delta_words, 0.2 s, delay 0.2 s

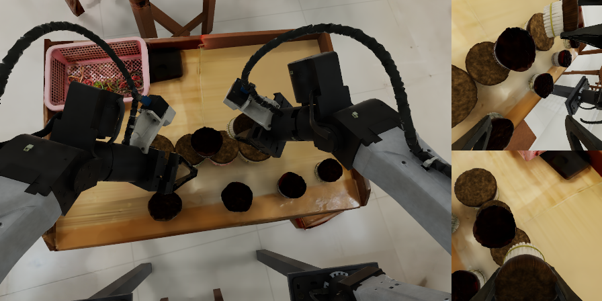R 88 508 193, -56 80 23, 41 2 91, 48. L -44 499 106, 67 74 11, 72 -60 -34, 80. Camera 636, 9 96 27, 100 -10 0

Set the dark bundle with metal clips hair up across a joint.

R right 1 down 21 near 11 tipnear 4 ccw 10 tipright 16 close 22 L left 22 down 32 near 41 tipaway 9 cw 7 tipleft 20 open 1
